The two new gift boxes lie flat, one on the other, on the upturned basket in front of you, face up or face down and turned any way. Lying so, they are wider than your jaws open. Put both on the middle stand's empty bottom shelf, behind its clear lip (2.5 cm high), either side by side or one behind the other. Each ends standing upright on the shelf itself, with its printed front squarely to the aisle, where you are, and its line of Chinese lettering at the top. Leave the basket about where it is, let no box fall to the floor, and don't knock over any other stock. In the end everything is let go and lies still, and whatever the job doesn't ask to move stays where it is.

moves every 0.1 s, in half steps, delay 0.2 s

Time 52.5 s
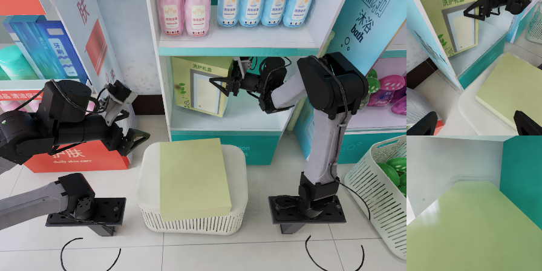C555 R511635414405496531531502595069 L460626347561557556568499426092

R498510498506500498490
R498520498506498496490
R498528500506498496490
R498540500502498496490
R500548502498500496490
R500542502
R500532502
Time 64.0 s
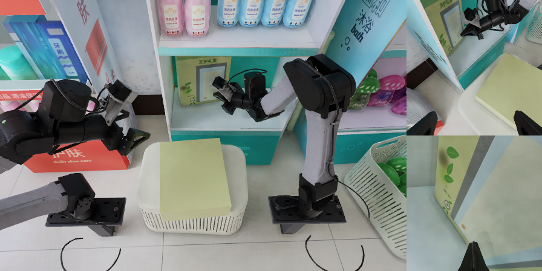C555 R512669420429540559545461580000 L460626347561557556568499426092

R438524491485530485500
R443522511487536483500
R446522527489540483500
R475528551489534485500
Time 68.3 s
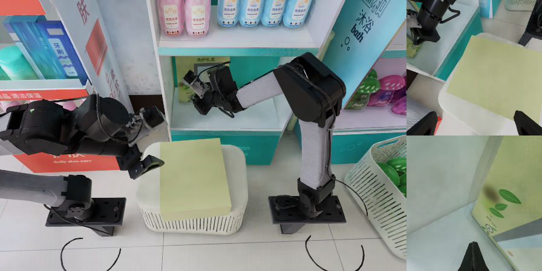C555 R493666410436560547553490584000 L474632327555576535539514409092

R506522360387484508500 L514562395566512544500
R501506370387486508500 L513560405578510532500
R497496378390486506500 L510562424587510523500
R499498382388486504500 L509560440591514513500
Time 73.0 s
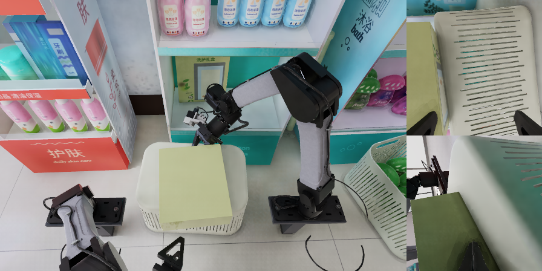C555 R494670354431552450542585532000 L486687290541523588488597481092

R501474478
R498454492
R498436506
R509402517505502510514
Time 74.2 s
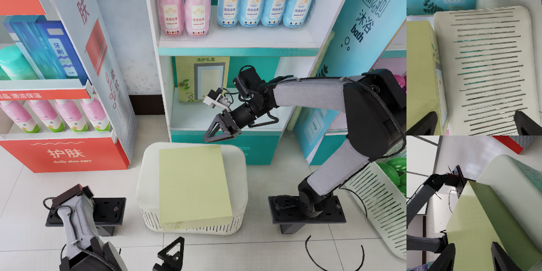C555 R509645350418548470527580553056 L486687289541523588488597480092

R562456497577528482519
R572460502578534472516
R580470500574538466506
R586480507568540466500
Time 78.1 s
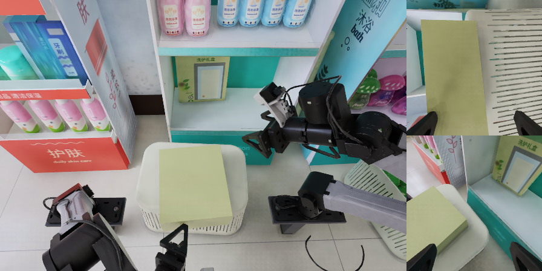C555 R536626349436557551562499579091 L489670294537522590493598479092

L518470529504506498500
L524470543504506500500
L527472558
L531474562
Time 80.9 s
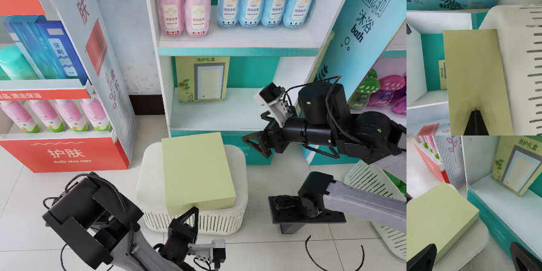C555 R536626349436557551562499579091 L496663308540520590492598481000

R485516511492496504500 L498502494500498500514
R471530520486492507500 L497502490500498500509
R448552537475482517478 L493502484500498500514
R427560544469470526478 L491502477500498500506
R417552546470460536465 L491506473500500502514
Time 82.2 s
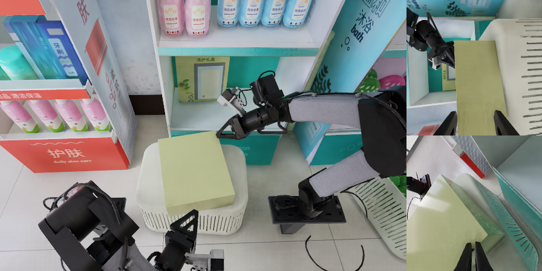C555 R510656367418556493536561571000 L497662302545518588496598482050

R407538507417480483500 L489520475504500504510
R425540474417480477500 L489520475504500504516
R440532459421484474500 L489520473504500506511
R469518442437488477500 L489520473504500506516
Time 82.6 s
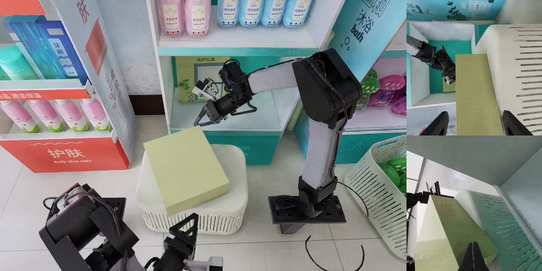C555 R495662377421555472533576556000 L496663299547517587496598483068

R484510431447492479500 L489520473504500506510
R501502416459494486500 L489520479504498506511
R505500406466494492500 L489520481504498506506
R512498398470494494500 L489518487504496506500
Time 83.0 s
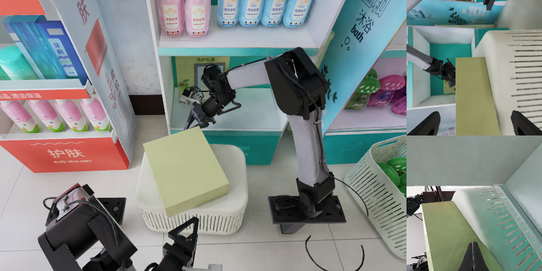C555 R489667374428555458539582541000 L497663296550516585497599484086

R516492395476494495500 L488518491504496506500
R509478404484494499500 L488518493504496506500
R504466420492496506500 L488518495504496506500
R504464436496498508500 L488518495504496508500
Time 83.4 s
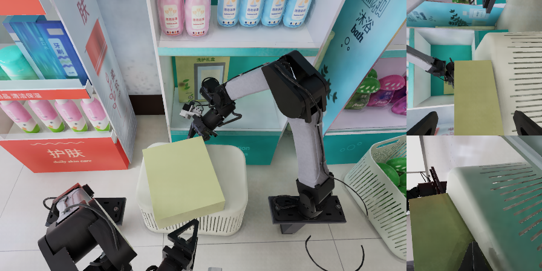C555 R491671360432554451544584532000 L497663294550516585497599484091

R501464446496498508500 L488518495504496508500
R498466462496498508500 L488516495504496506500
R496468472496498506500 L492510498
R497470476496498506500 L494504500
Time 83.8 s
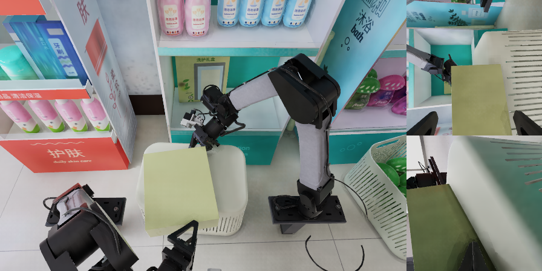C555 R492671353432554450544584531000 L496664294550515585495599485091

R499472476496498504500
R499466488494496504500
R496462502494496504500
R497432518498496506514
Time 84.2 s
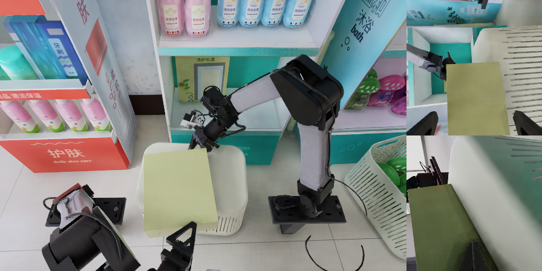C555 R492670352431553451543585531000 L495665294548515586494599486091

R498406530502498508505
R525378521521500523513
R554358509538504534509
R575370478550504537531
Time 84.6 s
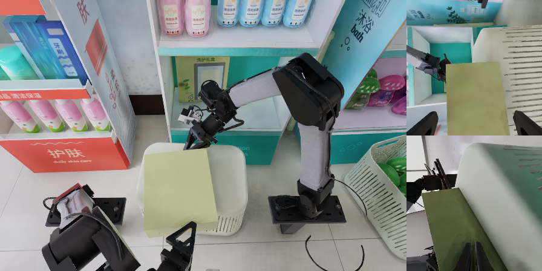C555 R490663355430553453542585533007 L495665294548515586494599486091

R581402456554502533523
R577444456555502519535
R570462468558506509524
R571458490568514498534
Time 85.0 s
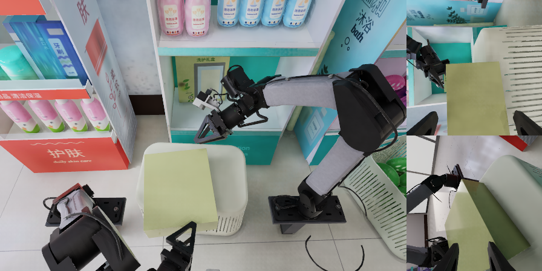C555 R501647350421551466531581550043 L495665294548515586494599486091

R576454500575520488523
R586448507581528480521
R596456507580534470510
R602468506574536466505
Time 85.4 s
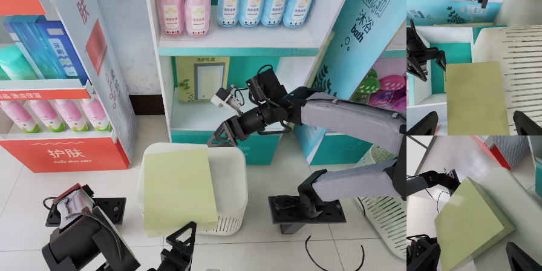C555 R511639347418556491533561572084 L495665294548515586494599486091

R606474512568536466500
R609476518566538466500
R609472518566538468500
R581482516548528473500
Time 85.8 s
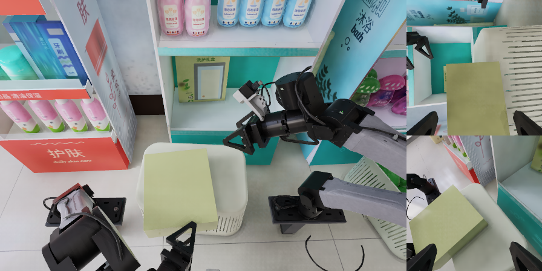C555 R525629347425559530551524583091 L495665294548515586494599486091

R557492521529522480500
R537502522515516483500
R523500515511510489500
R518496509508504492500
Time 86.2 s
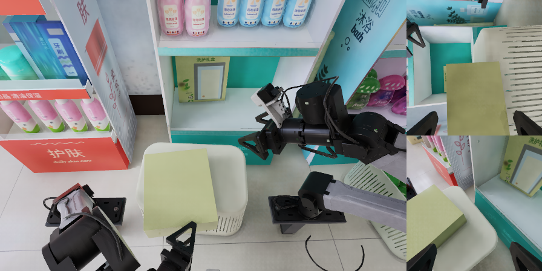C555 R533627348433557547560505580091 L495665294548515586494599486091

R514494507508502494500
R510492505506500496500
R508490502
R504488502
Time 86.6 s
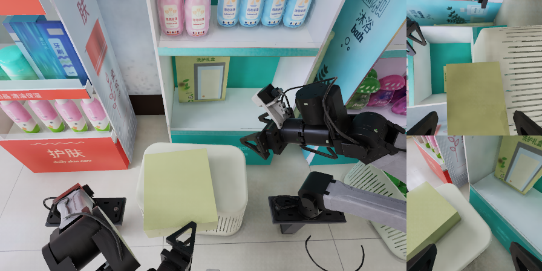C555 R535627349435558549561501579091 L495665294548515586494599486091

R502486500
R500486500
R500488500
R500492500
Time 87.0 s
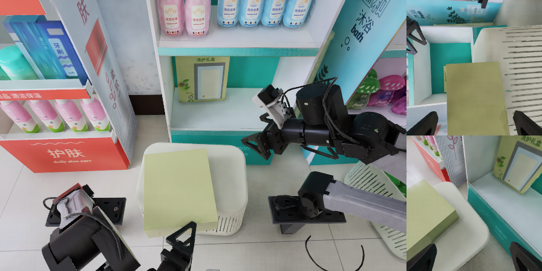C555 R535627349436558550561499579091 L495665294548515586494599486091

hold
hold
hold
hold
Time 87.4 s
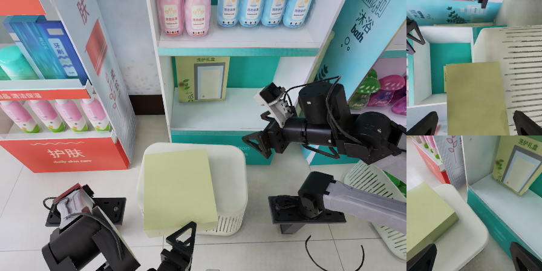C555 R536626349436557551561499579091 L495665294548515586494599486091

L499502510
L499502522
L496504534500502500500
L496504544500504498500
L499498546498504496500
L504490542494504492500
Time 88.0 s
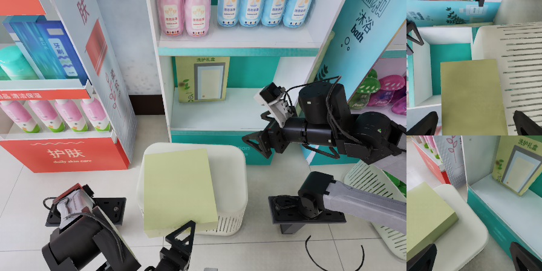C555 R536626349436557551562499579091 L493668297549514586491599489091

L508486529495504490500
L507488524495504490500
L507490522494502492500
L505488526496502492500
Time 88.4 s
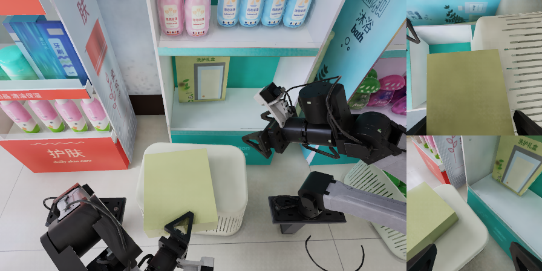C555 R536626349436557551562499579091 L493668301550514585491599489091

L505486520494500492478
L505484514494500492478
L503484510492498494460
L499484512496496498460
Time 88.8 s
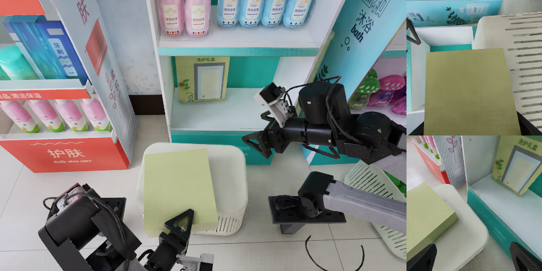C555 R536626349436557551562499579091 L493667303552513584492599489080

L499478514496496498460
L497476514496496500460
L497476514496496500460
L497478514496494500490
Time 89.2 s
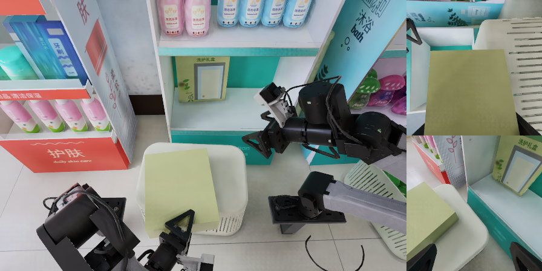C555 R536626349436557551562499579091 L494667303553513584494599488077

L495482516498494500490
L495482516498494500490
L495482516498494502490
L495482516498494502490
L495484514
L493488514
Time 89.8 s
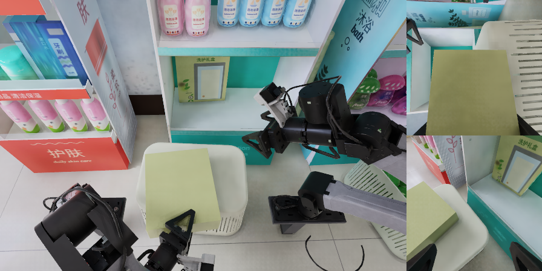C555 R536626349436557551562499579091 L494666303553513583496599487075

L493494510502498506490
L494498508504498506490
L496500506504498506490
L498502504
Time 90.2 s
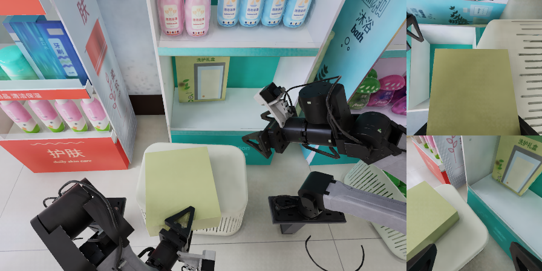C555 R536626349436557551562499579091 L494664304552514584496599486075

L498502502
hold
hold
hold
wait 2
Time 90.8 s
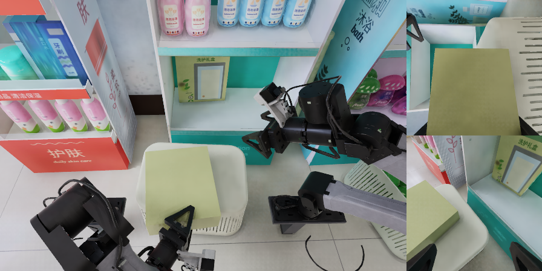C555 R536626349436557551562499579091 L494664305552514584496599486074

hold
hold
hold
L500504498
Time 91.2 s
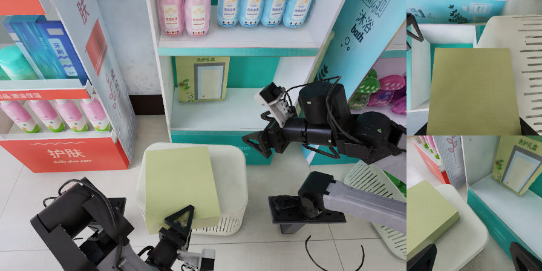C555 R536626349436557551562499579091 L494664305551514585495599487074

L500504498
L498488500502502502490
L496474502504502504490
L496460502504502504490
L496446502
L496436500504502506490
L498426500505502510490
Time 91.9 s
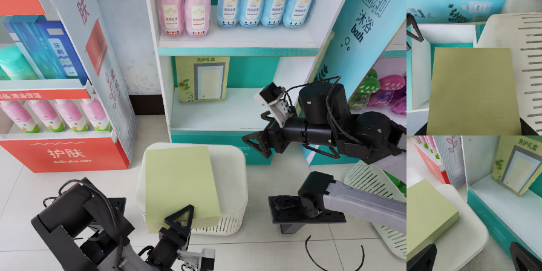C555 R536626349436557551562499579091 L493663305550515585493599487074

L501418490505508520490
L503412480504514530490
L502392458494528532490
L504374436484542529490
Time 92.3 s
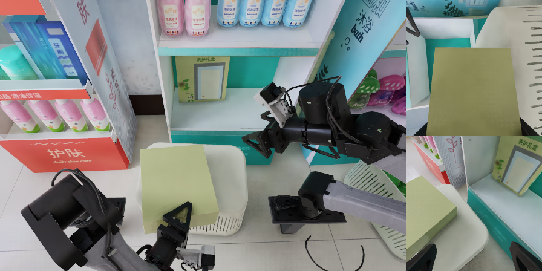C555 R536626349436557551562499579091 L491658305544524586487597480074

L506364420477558521490
L509360408471568512490
L515364413472572504490
L519368415472572496490
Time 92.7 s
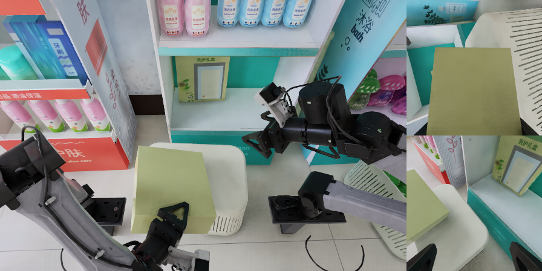C555 R536626349436557551562499579091 L488647298547547574470588463074

L521370417471574486490
L523368413467576478490
R484498495502490500500 L525360411460578466490
R470498492506480502500 L525352409454578457490
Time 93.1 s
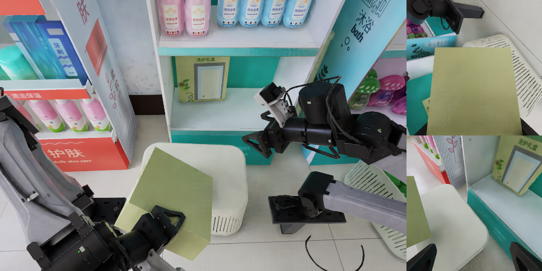C555 R536626349436557551562499579091 L485636289557569545445572458074

R441492483514460505500 L523344409453578447490
R415488477520442509500 L525340413451578439490
R402488465529428514500 L525336415450576431490
R398490452535418518500 L529324411444574423490
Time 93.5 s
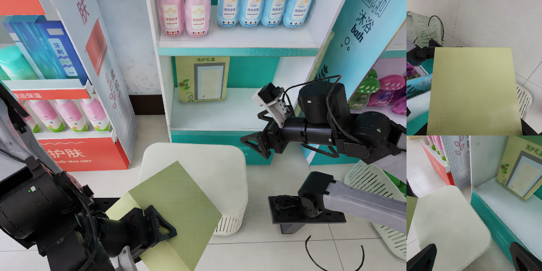C555 R532624348430555546554498584091 L480628281562578505427560468074

R413490437545418526500 L531306410439572412490
R426484428550420533500 L533286404431572404490
R442478419556422539500 L532268400428574396490
R453470413560426545500 L528250397426574388490
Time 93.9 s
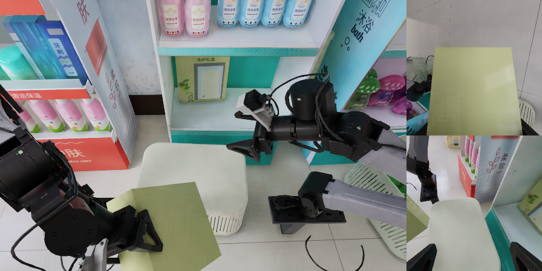C555 R518623342412541523519486597091 L475626276557576468418557489074

R465462410563428552500 L523238401425574380490
R473462406563430554500 L519228405423576372490
R483462405565434554500 L517224411421576367490
R491464401565436556500 L515218415419578363490
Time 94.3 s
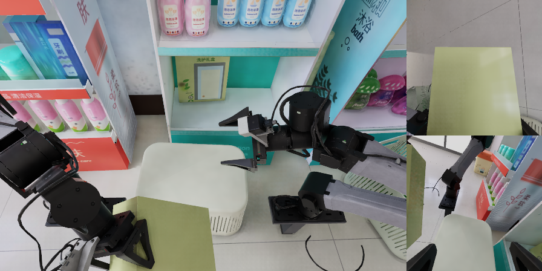C555 R513620332402521503495465594091 L473624271551570450419558499074

R500466400567438556500 L514216419420576361490
R506468400565440558500 L514216421420578359490
R511472402565442558500 L516218423422574359490
R515482403563444556500 L518220427424572362490
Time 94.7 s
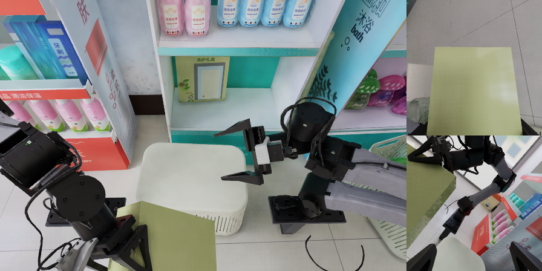C555 R511614319403499475481437575091 L473623269548566442420560503074

R521488403561446557500 L518222429424570362490
R525488403561448561500 L518224431425568364490
R529492405557448563500 L518224433425564364490
R531494410554450565500 L518226435427564364490
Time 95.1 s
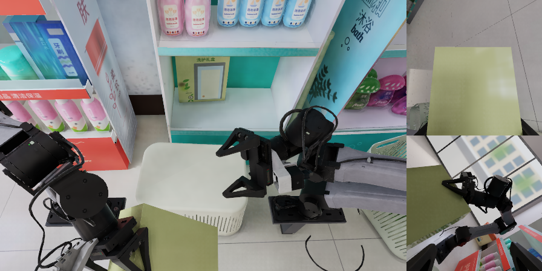C555 R512607303420485442485411543091 L474623267546564438421562505074

R535496416549454563500 L518226437427562366490
R536494422545456563500 L517228439427560366490
R534492434537464558500 L517228441429558366490
R527488445531468554500 L517230441429558368490
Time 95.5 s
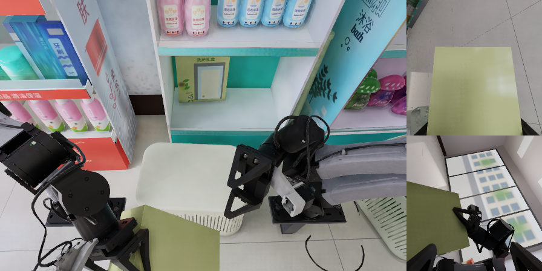C555 R514606291440482422501402522091 L474622267545562436422562505074

R520490459522478541500 L517230443429556368490
R516494471516484533500 L517230443429554368490
R509500482509490519500 L515232445431554368490
R501506490504496508500 L517236445431552372490
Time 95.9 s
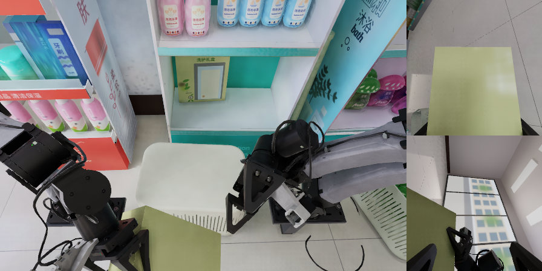C555 R518603282460483410525403508091 L474622266545560434423564506074

R496508496 L521250447435550378490
R494508496 L523268449440546385490
R492510498 L521280453444542391490
R492510498498500494500 L521288455446538393490
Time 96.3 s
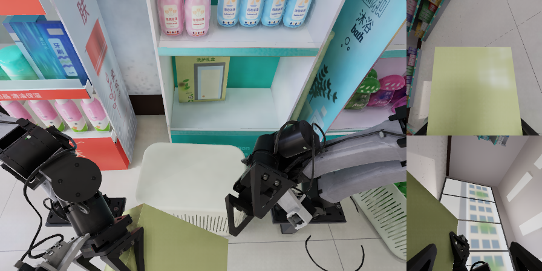C555 R519603281463483409530405506091 L474616265546552428429571506074

R492510500496500492500 L520294457448534397490
R492508500496502494500 L520298461449530399490
R494506502498502494500 L520300463451526401490
R496502502 L522302465451522403490
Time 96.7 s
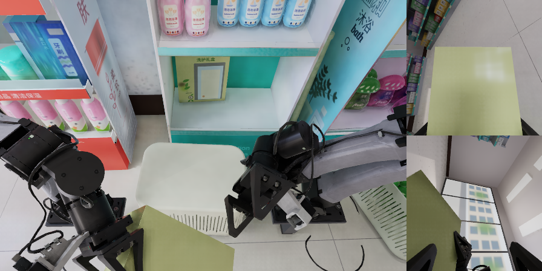C555 R519603281464483408530405506091 L474614263544547423433574507074

R496502502 L522304467453520405490
L522306469453518407490
L522310471455516409490
L524312471455514409490
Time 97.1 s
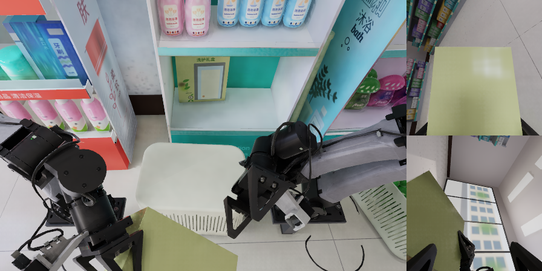C555 R518604281463484408528404506091 L474613263542544420435576507074

L524314473457512411490
L524316473457510413490
L523316475459510414490
L523318475459508416490
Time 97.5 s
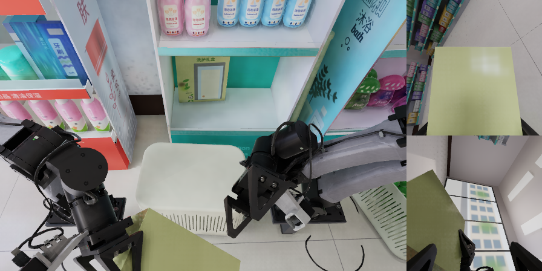C555 R518604281462483409528404506091 L474612262540541418437577508074

L525324479460506418490
L527334481462504424490
L529346482466502430490
L529358484468500434490
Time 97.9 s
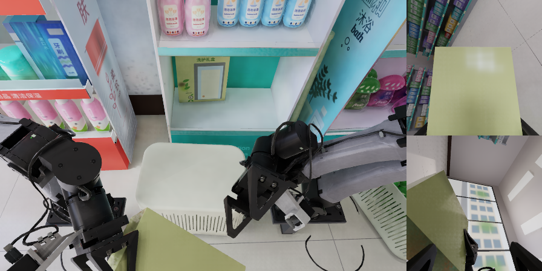C555 R518604281462483409528404506091 L474608261540535416442582507074

L529368488469498438490
L527374487471498442490
L525380489473498446490
L523390491475498451490
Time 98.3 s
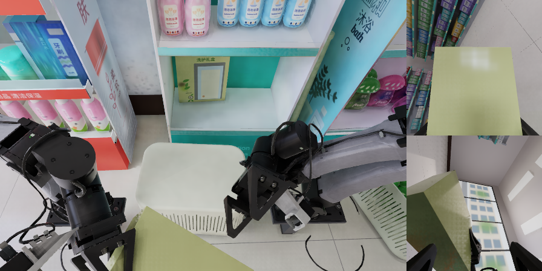C555 R518604281462483409528404506091 L475604260542529414448585504074

L519398491476498455490
L516404493478498457490
L516412495480498461490
L514420497482498465490
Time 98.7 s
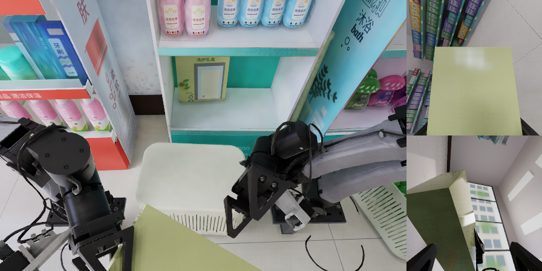C555 R518604281462483409528404506091 L476600259544523413455589501074

L512428497484498469490
L510438497485498473490
L508448498489498477490
L508458498491498481490
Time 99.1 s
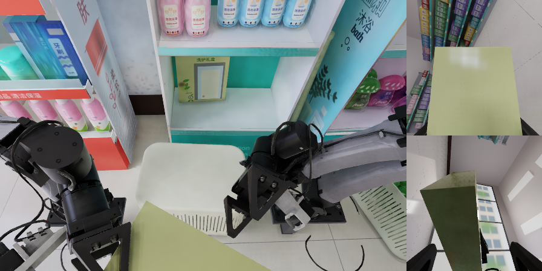C555 R518604281462483409528404506091 L477596259545518412460592498074

L508462498491498481490
L508466498491498483490
L506466498491498483490
L506466496491500483490
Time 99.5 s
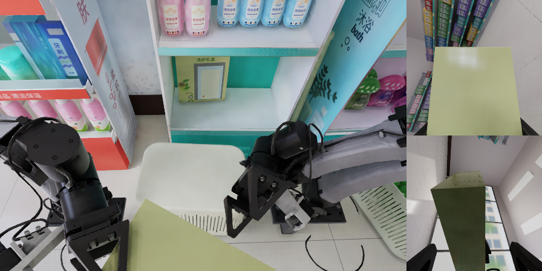C555 R518604281462483409528404506091 L477594259546516412462592497074

L506466496491500483490
L504464496491500483490
L504466496491500483490
R494510494500500504500 L504466496491500483490
